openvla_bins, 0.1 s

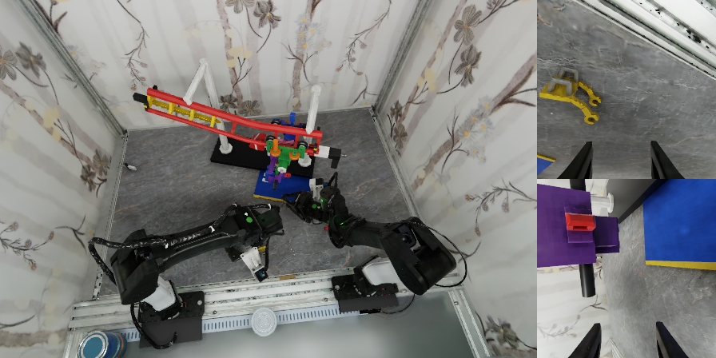R 65 75 949, -78 -23 59, 38 58 73, 44. L -83 217 873, -14 42 89, -85 42 -33, 48. Camera 961, -2 -51 -86

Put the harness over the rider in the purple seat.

129 126 130 129 125 134 116 135 130 129 128 131 134 126
